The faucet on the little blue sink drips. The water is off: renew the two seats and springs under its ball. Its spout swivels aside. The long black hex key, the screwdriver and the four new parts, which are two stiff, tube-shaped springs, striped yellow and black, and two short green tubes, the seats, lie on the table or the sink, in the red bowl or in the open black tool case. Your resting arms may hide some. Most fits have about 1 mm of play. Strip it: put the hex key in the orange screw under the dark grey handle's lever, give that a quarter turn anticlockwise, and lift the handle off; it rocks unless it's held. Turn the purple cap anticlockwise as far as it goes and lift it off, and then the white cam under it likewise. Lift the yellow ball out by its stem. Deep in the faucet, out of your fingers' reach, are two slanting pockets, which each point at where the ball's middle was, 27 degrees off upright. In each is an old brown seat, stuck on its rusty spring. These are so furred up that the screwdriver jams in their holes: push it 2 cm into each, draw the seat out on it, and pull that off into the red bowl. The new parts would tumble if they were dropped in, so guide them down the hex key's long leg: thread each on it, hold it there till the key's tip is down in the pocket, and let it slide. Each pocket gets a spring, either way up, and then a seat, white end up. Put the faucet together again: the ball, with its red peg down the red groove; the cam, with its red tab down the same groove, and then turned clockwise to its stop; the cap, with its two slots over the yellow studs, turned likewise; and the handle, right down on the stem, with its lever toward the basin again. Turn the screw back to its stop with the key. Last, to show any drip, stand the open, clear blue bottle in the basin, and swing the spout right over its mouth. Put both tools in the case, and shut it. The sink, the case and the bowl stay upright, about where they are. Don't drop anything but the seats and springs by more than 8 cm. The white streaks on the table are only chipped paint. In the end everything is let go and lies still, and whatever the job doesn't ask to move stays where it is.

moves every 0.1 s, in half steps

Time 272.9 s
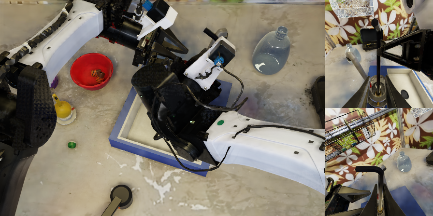C561 R527625350541519589579542455011 L517634355593522469468502405031

R498504499
R493508496502502499490
R488512495504502501490
R489512497
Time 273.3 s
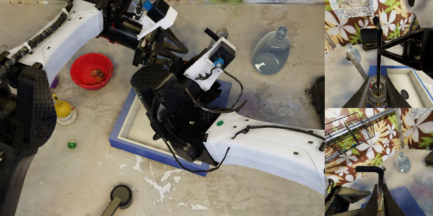C561 R527624349543517589578543454011 L517634355593522469468502405031

R488518501500500500490
R488522503
R489524505496496499490
R490524507495496497490
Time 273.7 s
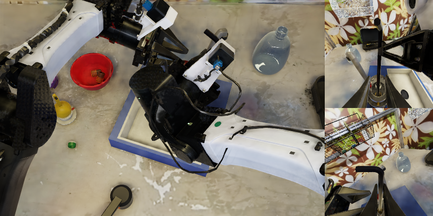C561 R527625349543517589578543454011 L517634355593522469468502405031

R490522507495496497490
R489522505495496497490
R489522505495496497490
R489522505495496497490
R490522507495496497490
R491518507495496497490
R493510504
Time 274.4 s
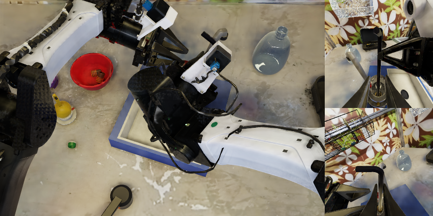C561 R526627350542518589578543454011 L517634355593522469468502405031

R496504501
hold
hold
R502484506 L485510490494488508500
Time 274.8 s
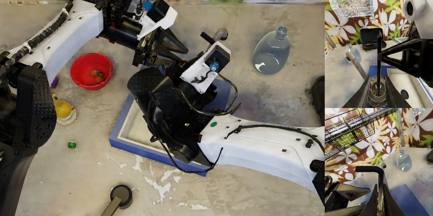C561 R526627350542518589579542455011 L517634354593522469468500405031

R505466511 L467516480490474515500
R512452507 L454516477489464522500
R521442502 L454496498501458518500
R528432494 L454498513505454519500
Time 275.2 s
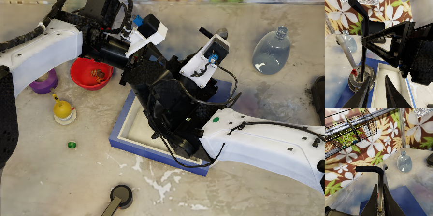C561 R526625351541519589580538455011 L509637345593531480484486402031

R531424491504502505490 L453514511500452521500
R534414488505502505490 L455524508494452522500
R536404488506500507490 L452524507494452522500
R539394485507500509490 L449522504494452524500
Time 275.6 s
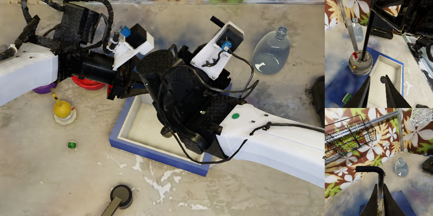C561 R531615349542520589581536454011 L501641341591542498507479402031

R541388484507500510490 L447520502494450524500
R530414490507500509490 L464514512498464517500
R532420487506500507490 L461516511497462518500
R534420487504498505490 L457522508495460520500
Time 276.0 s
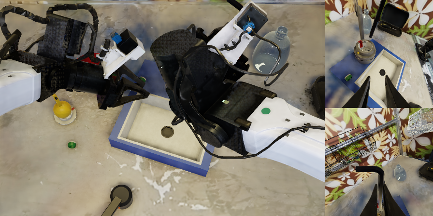C561 R535604348542519589580537454011 L494643338585551511527476407031

R526432489504498507490 L461522502494468516500
R520440490507500510490 L461516502497466518500
R510462493507500510490 L458518499495464520500
R507478496507500509490 L446530486490456524500
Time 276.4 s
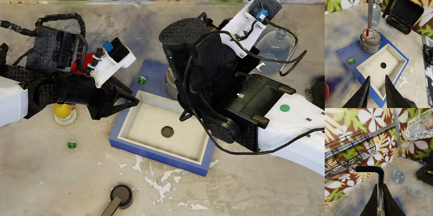C561 R537599347542520588581536453011 L488645335578559522543475413031

R505478496507500509490 L444528484489454526500
R505476496509500510490 L441528483487452527500
R505476496509500510490 L439532484485452527500
R506478498509500510490 L438538480483452528500
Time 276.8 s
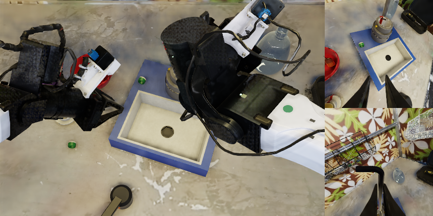C561 R538597347542519589580538454011 L479647331564569533564476427031

R504486499506500507490 L440540477481452528500
R501496502 L437538476481450530500
R498504501 L437538474481450530500
R498506501 L434536473481450530500
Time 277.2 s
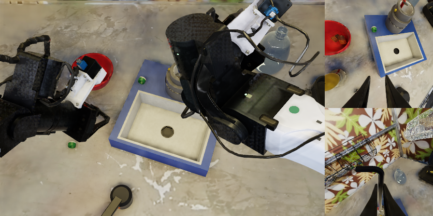C561 R538595347541518589579542455011 L470650326547580539581479445031

R498506501 L432538471481450530500
R498506501 L432538471482450532500
R498506501 L431538467482450532500
R498510501 L431536469484452531500
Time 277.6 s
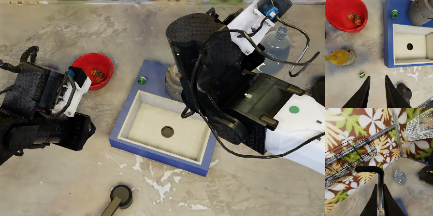C561 R538595347541518589579542455011 L461653320528588539593486466031

R496514499 L434532473485456529500
R496516499 L444528478488462524500
R496518499 L455530486491470521500
R496516499 L464530491494478516500
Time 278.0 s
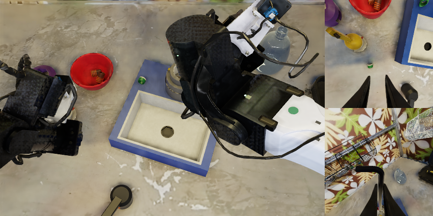C561 R538596347541518589579542455011 L454656316513592537598493483031

R496516501 L472528495496482516500
R498516501 L477528498497486513500
R498516501 L477528500497486513500
R496518499 L479532500495488512500
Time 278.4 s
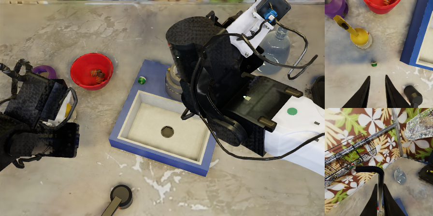C561 R538597347541518589579542455011 L452658315508593536599496490031

R496516499499502498490 L480532501495488512500
R496516499 L482528501497490511500
R498514501 L484522502499492511500
R498514501 L487518504500496508500
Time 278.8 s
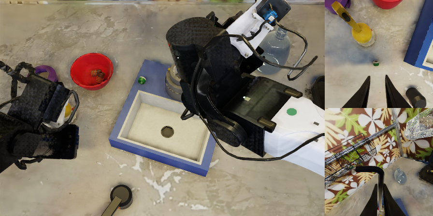C561 R538597347541518589579542455011 L451660315505594534600497493031

R498514501 L489514505500496508500
R498514501 L491514505500498508500
R498514499 L491514507500498508500
R499508498 L493512506500498506500
